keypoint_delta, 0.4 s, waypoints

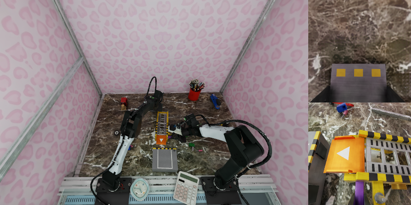R 108 816 389, -76 65 3, 6 2 100, 12. L -4 857 669, 4 89 45, 100 0 -9, 75. Camera 876, -1 76 65, 100 2 0

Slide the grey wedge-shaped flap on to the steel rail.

R500500500500500504500500495 L513501498488500501513499499
